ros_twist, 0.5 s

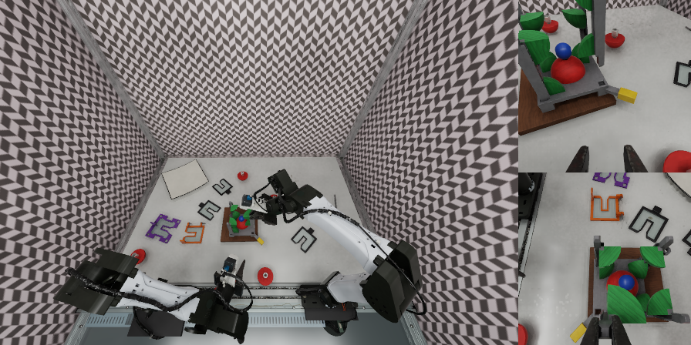R 233 -26 205, 2 72 -69, 100 1 3, 9. L 96 22 111, 87 -34 -36, -35 -94 4, 26. Camera -45 -55 799, 63 1 -77, 0 -100 -1

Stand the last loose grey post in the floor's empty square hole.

right_twist: {linear: {x: 0.000, y: 0.000, z: -0.014}, angular: {x: 0.00, y: 0.01, z: 0.00}}
right_gripper: {position: 0.000}
left_twist: {linear: {x: 0.000, y: -0.001, z: 0.000}, angular: {x: 0.00, y: 0.00, z: -0.01}}
left_gripper: {position: 0.026}
